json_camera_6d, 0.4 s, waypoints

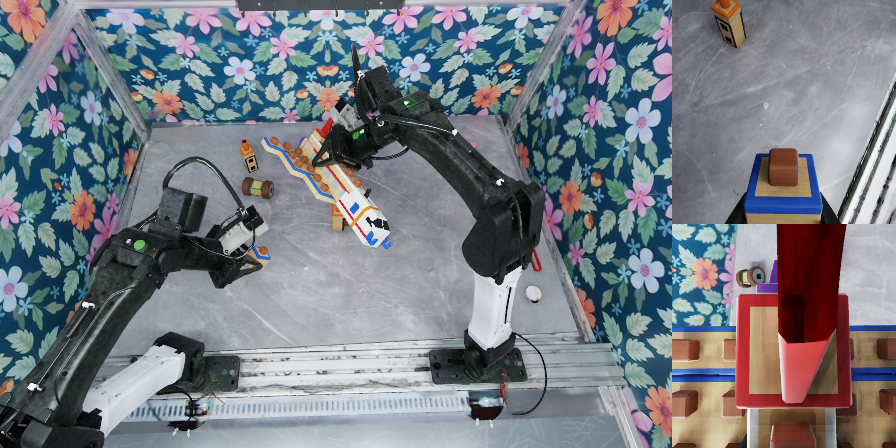R -26 -127 793, -73 30 61, 68 19 71, 32. L -164 70 740, 58 16 80, 52 69 -51, 32. Camera 877, 1 -51 -86
{"right": {"position": [-0.026, -0.127, 0.793], "rotation": [-0.104, -0.934, 0.341, 0.675, 0.186, 0.714], "gripper": 0.032}, "left": {"position": [-0.164, 0.070, 0.740], "rotation": [0.634, -0.709, -0.310, 0.517, 0.686, -0.511], "gripper": 0.032}}

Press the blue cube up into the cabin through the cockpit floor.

{"right": {"position": [-0.026, -0.124, 0.788], "rotation": [-0.107, -0.933, 0.344, 0.686, 0.181, 0.704], "gripper": 0.000}, "left": {"position": [-0.105, 0.060, 0.721], "rotation": [0.592, -0.713, -0.375, 0.518, 0.694, -0.500], "gripper": 0.000}}
